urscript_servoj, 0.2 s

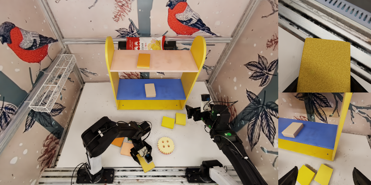R joints 5 46 39 -14 -7 -3, 310 -258 258, 91 20 -37, 21 -98 0, 94. L joints -51 106 53 -42 38 98, 87 31 19, -53 -33 -78, -54 84 2, 74. Camera -122 57 898, 64 0 -77, 0 -100 -1
servoj([0.0870, 0.8029, 0.6758, -0.2436, -0.1163, -0.0500]) # right
rq_move(1) # right
servoj([-0.8925, 1.8445, 0.9177, -0.7318, 0.6716, 1.7145]) # left
rq_move(55) # left

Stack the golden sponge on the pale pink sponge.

servoj([-0.8961, 1.8415, 0.9245, -0.7141, 0.6652, 1.6985]) # left
rq_move(167) # left
